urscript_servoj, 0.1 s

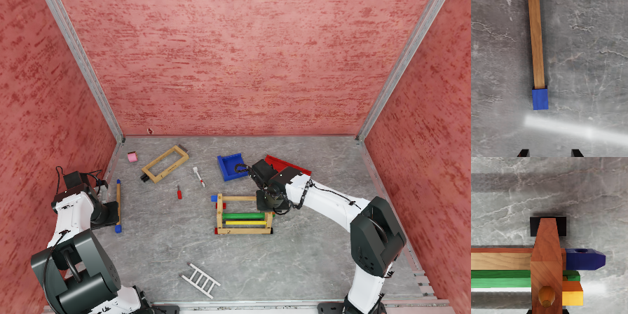R joints 39 106 82 -54 9 38, 321 -80 99, 26 0 -97, 1 -100 0, 16. L joints 31 86 61 -51 6 18, 271 451 103, 24 4 -97, 22 -97 2, 26. Camera -101 51 885, 63 -2 -77, -1 -100 1
servoj([0.6784, 1.8513, 1.4300, -0.9347, 0.1569, 0.6551]) # right
rq_move(212) # right
servoj([0.5485, 1.5084, 1.0587, -0.8834, 0.1030, 0.3088]) # left
rq_move(185) # left

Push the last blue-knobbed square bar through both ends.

rq_move(255) # right
servoj([0.5820, 1.4655, 1.0206, -0.8861, 0.0804, 0.2963]) # left
rq_move(188) # left
